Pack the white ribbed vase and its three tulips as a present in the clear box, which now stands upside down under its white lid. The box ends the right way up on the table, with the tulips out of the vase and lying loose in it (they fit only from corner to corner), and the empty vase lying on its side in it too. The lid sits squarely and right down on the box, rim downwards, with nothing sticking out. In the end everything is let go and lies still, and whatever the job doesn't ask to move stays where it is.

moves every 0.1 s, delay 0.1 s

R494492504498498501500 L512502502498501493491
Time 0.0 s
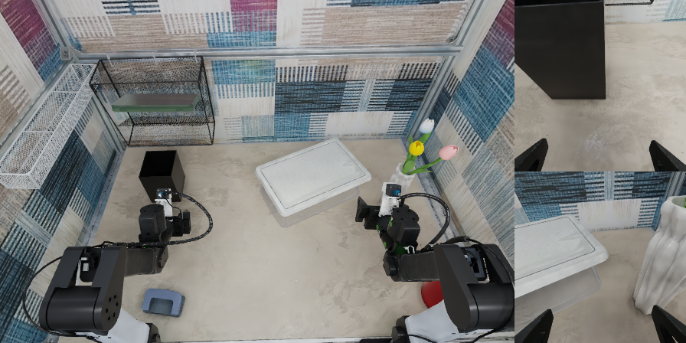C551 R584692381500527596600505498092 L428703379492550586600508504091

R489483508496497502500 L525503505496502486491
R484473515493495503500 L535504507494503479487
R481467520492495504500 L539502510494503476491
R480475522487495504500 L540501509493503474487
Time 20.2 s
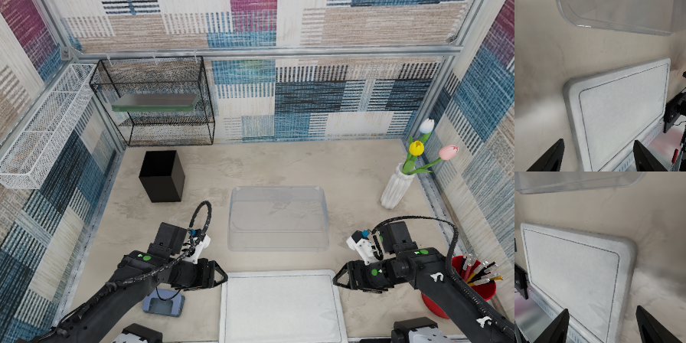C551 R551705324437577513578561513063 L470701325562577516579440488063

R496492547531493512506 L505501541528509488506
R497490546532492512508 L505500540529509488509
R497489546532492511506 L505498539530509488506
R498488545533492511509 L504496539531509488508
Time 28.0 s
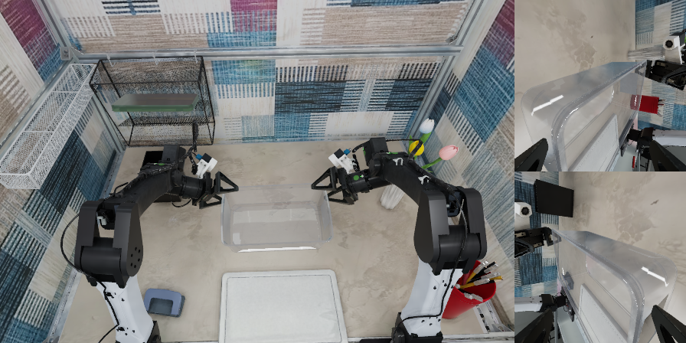C551 R541688382415552511553583517091 L476687381584552515554417486091

R487503496514494508500 L519506497514507494500
R488502498515494508500 L518505498515506495500
R493501498511496505500 L512504498511504498500
R498503496506498502500 L507503498506503500500
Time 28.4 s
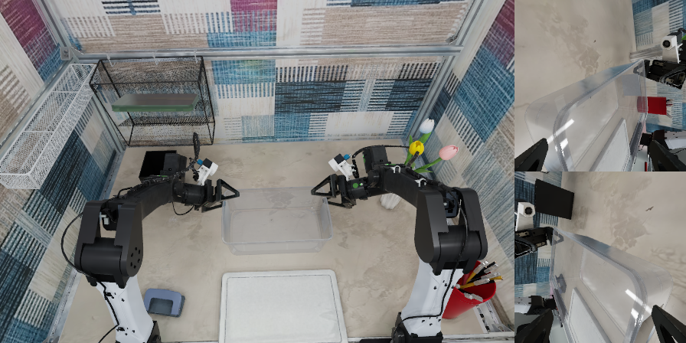C551 R541693383414548515551582526091 L476693381585549520553418477091

R498501495 L506499498503502500500
R502499494503498500500 L502497497505503500500
R506497493505499500500 L498496496507503500500
R507497492505499500500 L496494496508503500500
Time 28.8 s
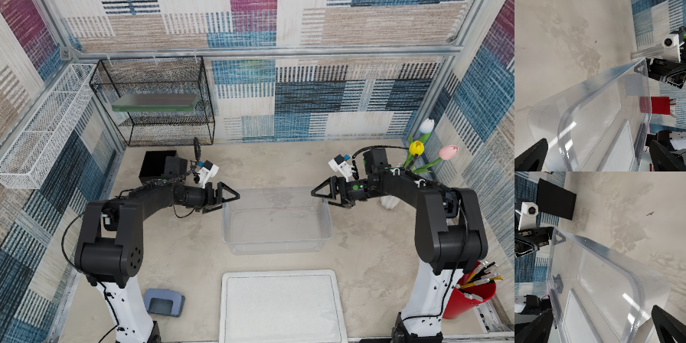C551 R541694383413548516550581529091 L476694381585549520553419476091

R509496492506499500500 L495492496508503500500
R508491493507499501500 L493488498509502500500
R507488494508498501500 L491486498510501500500
R506489493508498501500 L492485498511501499500
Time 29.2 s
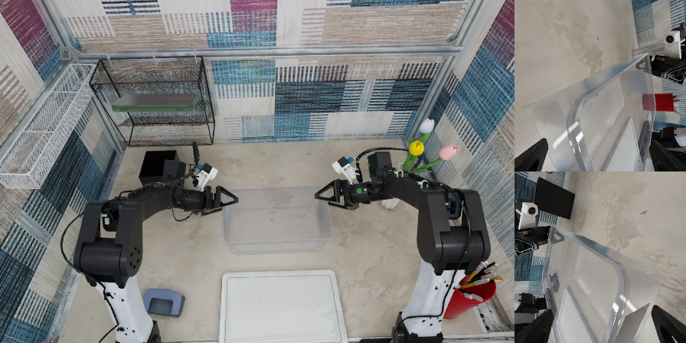C551 R545695382414547518550580533091 L474695379585549521553420473091

R504490494506499501500 L495484499510502499500
R501492493504499501500 L499485500508502499500
R499492494 L501486500507502500500
R498492494 L501486500506502500500
